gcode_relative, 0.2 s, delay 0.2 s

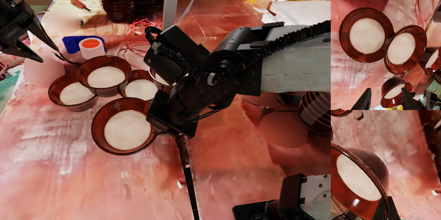R 198 -47 123, 16 37 -91, -38 -83 -41, 5. L 382 205 216, 14 -42 -90, 36 -82 44, 43. Camera -16 -14 465, 62 -13 -78, -13 -99 7

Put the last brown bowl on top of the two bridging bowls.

T1 G91 G1 X0.6 Y-0.2 Z7.8 A0.0 B0.0 C0.0 S0.0
T2 G91 G1 X0.3 Y0.8 Z-1.8 A0.2 B0.1 C0.1 S43.1
